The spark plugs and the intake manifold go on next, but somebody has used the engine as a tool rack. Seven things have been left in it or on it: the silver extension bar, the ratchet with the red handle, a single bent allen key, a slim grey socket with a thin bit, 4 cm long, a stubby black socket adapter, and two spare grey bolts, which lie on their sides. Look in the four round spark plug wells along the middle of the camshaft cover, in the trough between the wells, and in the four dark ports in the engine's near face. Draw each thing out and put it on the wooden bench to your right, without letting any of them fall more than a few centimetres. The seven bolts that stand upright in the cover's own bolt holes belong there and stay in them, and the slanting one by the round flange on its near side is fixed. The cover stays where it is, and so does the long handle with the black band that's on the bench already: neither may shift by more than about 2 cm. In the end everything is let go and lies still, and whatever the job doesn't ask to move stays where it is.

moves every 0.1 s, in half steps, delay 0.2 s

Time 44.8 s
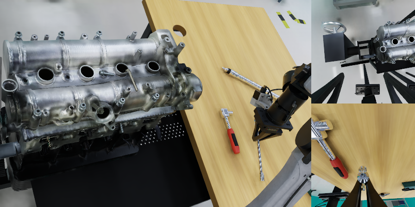C551 R651675357503598479600499507011 L468608311491590543597498525092

R502514458475500505490
R504512460477500504490
R503508462479500504490
R501504462481500502490
R499506461481500504490
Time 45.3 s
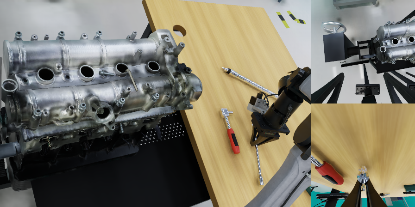C551 R653680356503596474600499507011 L468608311491590543597498525092

R497508463481500504490
R495510462483500505490
R495508462483500505490
R495506462483500505490
R495506462483500505490
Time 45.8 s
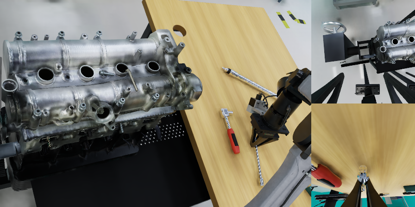C551 R653681356504596473600498507012 L468608311491590543597498525092

R495506464483500505490
R495506464483500505490
R493506464485500505490
R492502468487500506518
R489498471489500506518
R490494480491498504515
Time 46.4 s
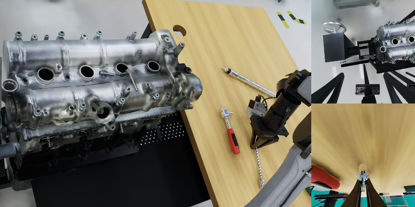C551 R654682355504596471600498507013 L468608311491590543597498525092

R491494484491498504500
R492496488493498503500
R495496495
hold
hold
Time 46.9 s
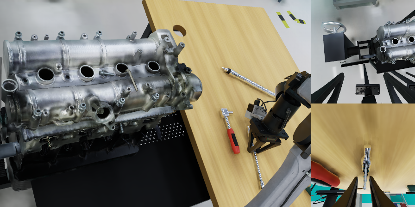C551 R653682351501594466600501507028 L468608311491590543597498525092

hold
R501500504
R501500504
R501500504
R501500504
R501498504
R503498505
R501498504
R501498504
R501498504
R504498503
R501482504
R500468508
R482438509504500501494
R462416505506498503494
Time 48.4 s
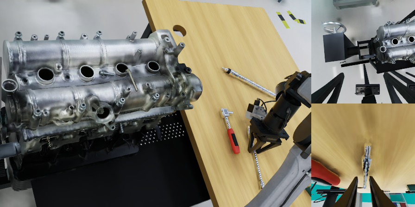C551 R653681352502594466600501507028 L468608311491590543597498525092

R425402498509496504500
R400384499520494504500
R382374500526496505500
R374382490525498509500
R372400485524500513500
